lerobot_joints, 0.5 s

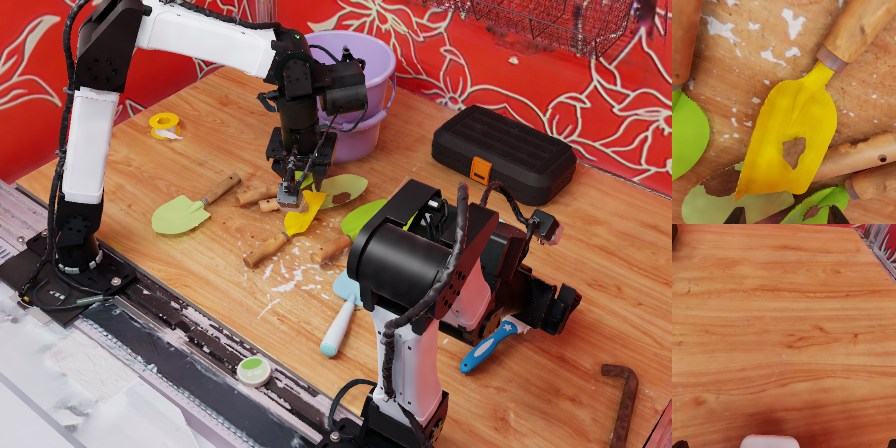R joints 5 83 17 39 16 -1, 351 -318 69, 88 -19 -44, -15 -98 13, 92. L joints -40 109 86 -64 -8 113, 297 88 90, 15 6 -99, -48 88 -2, 40. Camera -440 -563 856, 59 47 -66, 63 -78 1
{"right_j1.pos": 4.8, "right_j2.pos": 83.2, "right_j3.pos": 16.8, "right_j4.pos": 38.8, "right_j5.pos": 15.6, "right_j6.pos": -0.6, "right_grip.pos": 100, "left_j1.pos": -40.0, "left_j2.pos": 108.8, "left_j3.pos": 86.2, "left_j4.pos": -63.8, "left_j5.pos": -7.8, "left_j6.pos": 112.8, "left_grip.pos": 43}

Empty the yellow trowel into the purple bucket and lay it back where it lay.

{"right_j1.pos": 4.8, "right_j2.pos": 83.2, "right_j3.pos": 16.8, "right_j4.pos": 38.8, "right_j5.pos": 15.6, "right_j6.pos": -0.6, "right_grip.pos": 100, "left_j1.pos": -49.4, "left_j2.pos": 101.2, "left_j3.pos": 77.5, "left_j4.pos": -65.3, "left_j5.pos": -14.1, "left_j6.pos": 115.8, "left_grip.pos": 44}
